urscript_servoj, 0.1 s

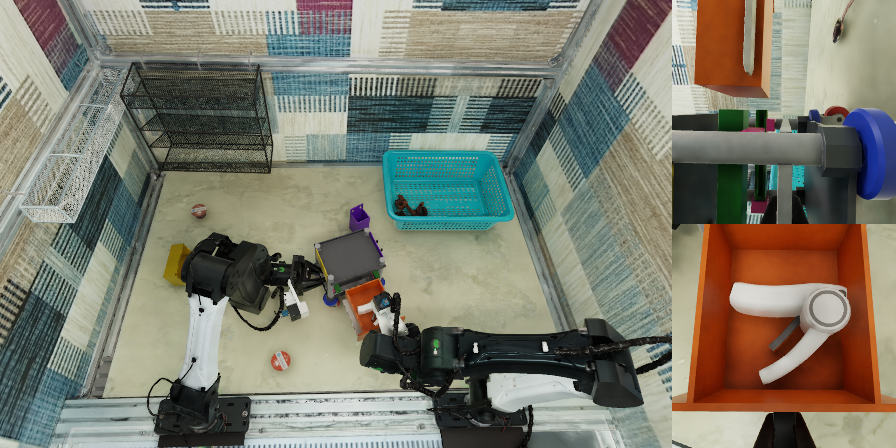R joints 80 65 42 -48 33 53, 132 -95 117, 57 18 -80, 35 -94 4, 11. L joints -19 130 42 89 76 90, 300 30 78, -8 -100 0, -1 0 -100, 6. Camera -168 33 982, 57 -3 -82, -2 -100 1
servoj([1.3940, 1.1326, 0.7341, -0.8296, 0.5764, 0.9180]) # right
rq_move(225) # right
servoj([-0.3336, 2.2742, 0.7262, 1.5508, 1.3203, 1.5730]) # left
rq_move(240) # left

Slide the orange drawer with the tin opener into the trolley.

servoj([1.3568, 1.1369, 0.7738, -0.8354, 0.5296, 0.9021]) # right
rq_move(255) # right
rq_move(255) # left
